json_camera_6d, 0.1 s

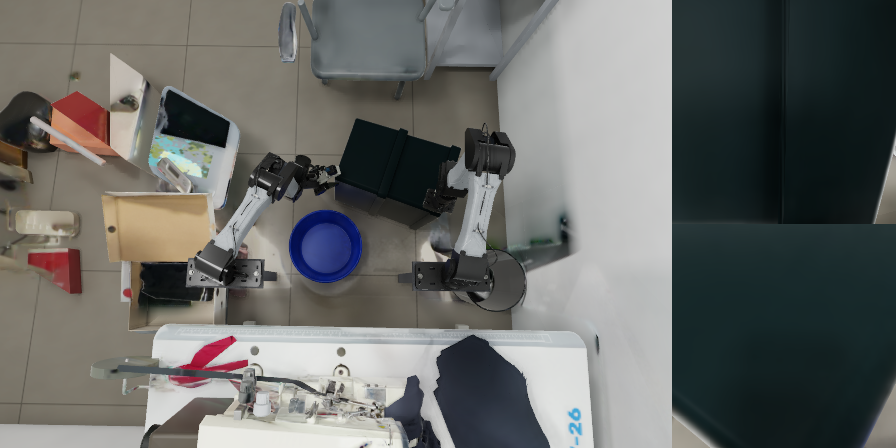R -4 -176 1377, 82 -13 56, 27 95 -16, 43. L 363 -62 1298, 5 20 98, 95 30 -11, 0. Camera 1705, 0 -16 -99
{"right": {"position": [-0.004, -0.176, 1.377], "rotation": [0.506, -0.280, -0.816, 0.265, 0.950, -0.162], "gripper": 0.043}, "left": {"position": [0.363, -0.062, 1.298], "rotation": [0.315, -0.932, 0.178, 0.948, 0.299, -0.109], "gripper": 0.000}}

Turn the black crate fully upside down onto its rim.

{"right": {"position": [-0.002, -0.176, 1.376], "rotation": [0.508, -0.281, -0.814, 0.265, 0.950, -0.162], "gripper": 0.042}, "left": {"position": [0.362, -0.063, 1.295], "rotation": [0.315, -0.932, 0.178, 0.948, 0.299, -0.109], "gripper": 0.000}}
